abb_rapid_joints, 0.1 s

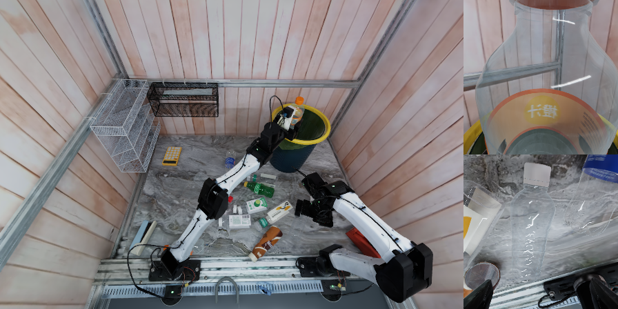R joints 19 68 53 -77 0 41, 157 -252 112, -2 0 -100, -38 -93 1, 89. L joints -45 144 142 12 1 -1, 504 -204 365, 69 -70 18, -71 -70 1, 56. Camera -110 87 895, 62 -2 -78, -3 -100 1
T_ROB_R: MoveAbsJ [18.9,67.5,53.1,-76.7,0.2,40.7], vmax, fine, tool0;
T_ROB_R: g_MoveTo 89.5;
T_ROB_L: MoveAbsJ [-44.5,143.6,141.6,11.8,0.7,-0.6], vmax, fine, tool0;
T_ROB_L: g_MoveTo 56.2;

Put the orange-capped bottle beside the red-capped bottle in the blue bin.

T_ROB_R: g_MoveTo 90.5;
T_ROB_L: MoveAbsJ [-44.5,143.6,142.1,12.2,1.0,-0.7], vmax, fine, tool0;
T_ROB_L: g_MoveTo 16.7;
